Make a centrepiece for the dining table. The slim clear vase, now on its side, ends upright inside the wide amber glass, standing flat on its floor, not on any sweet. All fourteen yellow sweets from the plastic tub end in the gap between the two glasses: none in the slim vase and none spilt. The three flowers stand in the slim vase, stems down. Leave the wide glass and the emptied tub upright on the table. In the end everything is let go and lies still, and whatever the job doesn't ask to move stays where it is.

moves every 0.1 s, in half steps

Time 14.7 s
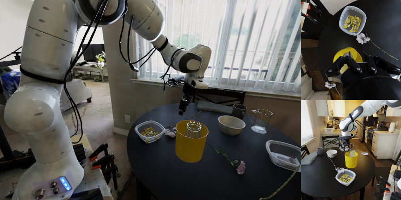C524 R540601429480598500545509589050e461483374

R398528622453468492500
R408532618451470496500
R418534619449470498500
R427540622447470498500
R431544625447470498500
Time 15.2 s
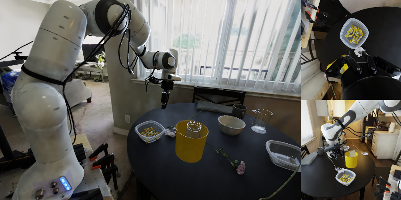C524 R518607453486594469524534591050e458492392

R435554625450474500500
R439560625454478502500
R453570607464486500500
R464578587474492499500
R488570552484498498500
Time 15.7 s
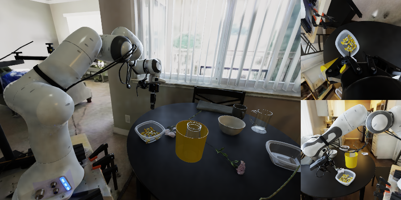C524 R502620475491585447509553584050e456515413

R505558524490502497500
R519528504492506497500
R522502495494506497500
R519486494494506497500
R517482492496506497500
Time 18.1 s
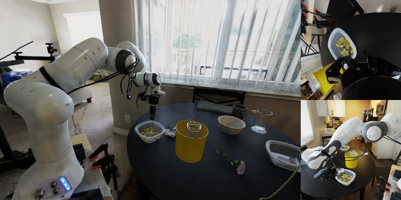C524 R502641468491582443511558581050e458527416

R492546455
R495520472
R498502482
R501492488
R503490492
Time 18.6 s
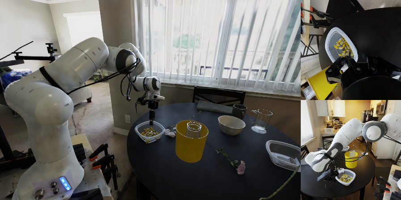C524 R501647465490582443511558581050e459526415

R503490492504498498460
R503492492504498498460
R500494486502498498460
R496500484500498500463
R492504485498498500472
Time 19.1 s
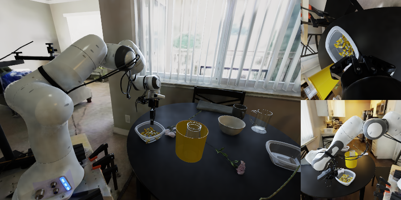C524 R502645465492583445512556582017e459523414

R493508489498498500481
R495508495498498500486
R496508499498500500486
R498508500498500500486
R498508500
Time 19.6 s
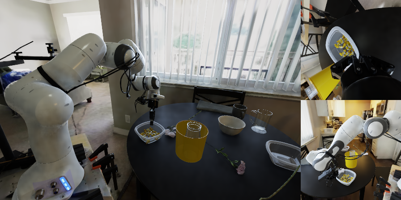C524 R501645464492583444511556582014e458521414

R498508502
R498506502
R498506502
R500494502
R500480502
R502446502
R504414503
R503366508500492502490
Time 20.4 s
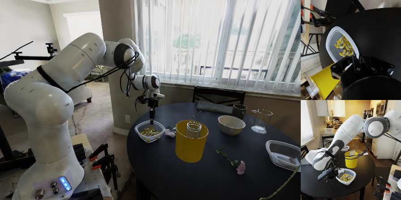C524 R502642464493583444511556582014e457519414

R501328510498482502490
R503304512498468502490
R505296511498456502490
R521304509510452503490
R537312505521452503490
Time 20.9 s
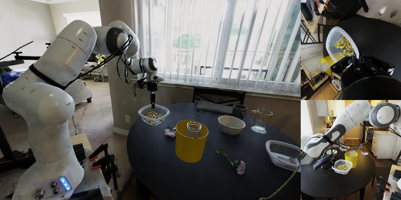C524 R505612470504585447494553585014e452505408

R550326496537456507490
R562340492552460510490
R568358477560462515490
R566372466563464520490
R570396445563470522490
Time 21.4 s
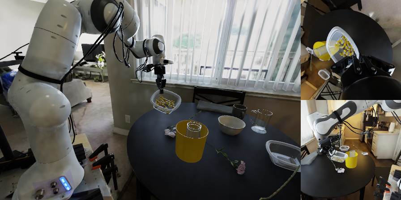C524 R519587471506598479470522593014e451486391

R572416433563474522490
R565448423555482519490
R556470418546486514490
R534490435531490508490
R515500456521494503490
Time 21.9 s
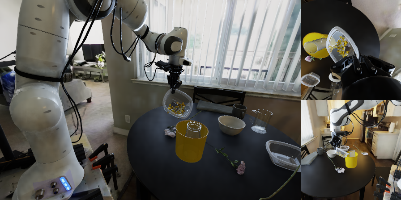C524 R534582456494600508462491592014e452478376

R498494484512494501490
R490484501510496499490
R489476507508496497490
R493472507506496497490
R494472503506496497490
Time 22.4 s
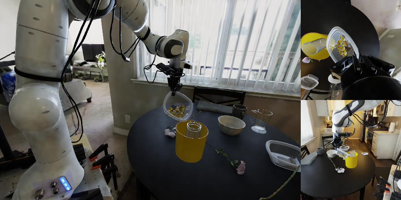C524 R533584455493599510461488591014e452478375

R496472502506498497490
R498476500
R498484498
R498492498
hold
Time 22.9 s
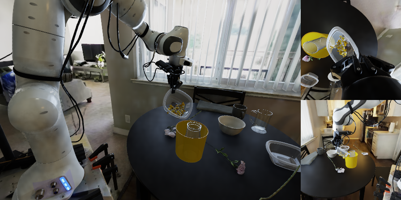C524 R533580455495599512460487591014e451476373

R500504502
R502504502
R502504504
R502502504
R502502504
R502502504
R502502504
R502502504
R502502504
R506500497504500503490
R509500491511500505490
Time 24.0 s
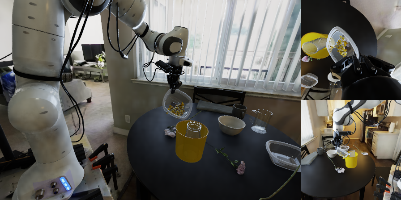C524 R532581455494599514460485591014e451476372

R517494476521500507490
R521490461528500511490
R523478445536500516490
R520464437542500517490
R518454431545500519490
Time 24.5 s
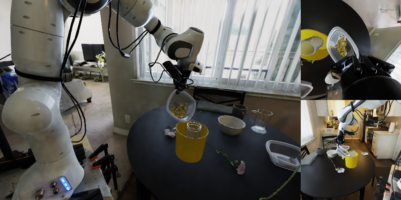C524 R539579449486593535464462585014e453475368

R509450426545498521490
R502456431543496521490
R498462438541496519490
R497468446534494518490
R496472454530494516490
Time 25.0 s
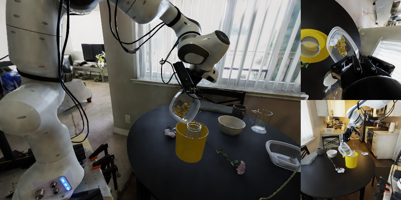C524 R544573436477578558470437572014e455475360

R497476460528494517490
R501480462528496517490
R505484463528496517490
R511484460528496517490
R515484462530494514490
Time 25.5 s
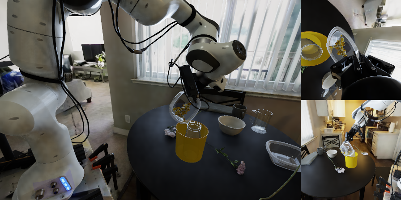C524 R545570429472565571475424560014e458476356

R517486462530494514490
R517488462530494514490
R517490462530494516490
R517492462530494516490
R519492461530494516490
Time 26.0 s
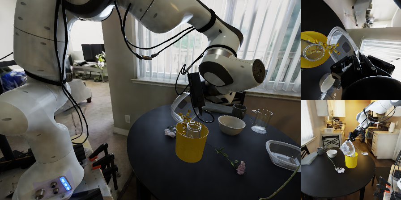C524 R548569421467549581481413545014e465480352

R518494464528494515490
R516496468524494513490
R509496479517494510490
R505494489511494507490
R500490498507494505490
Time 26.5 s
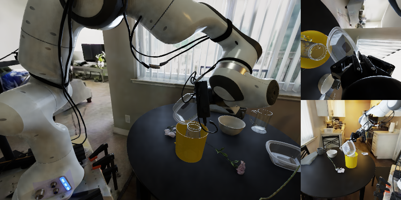C524 R551570416465538586485407535014e471485348

R496488500504494503490
R494488501502494504490
R496492499
hold
R500504498
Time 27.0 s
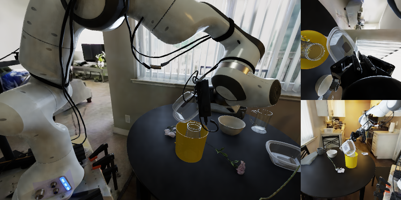C524 R551568416463535586485406532014e472486348

R500506500
R498504502
hold
hold
hold
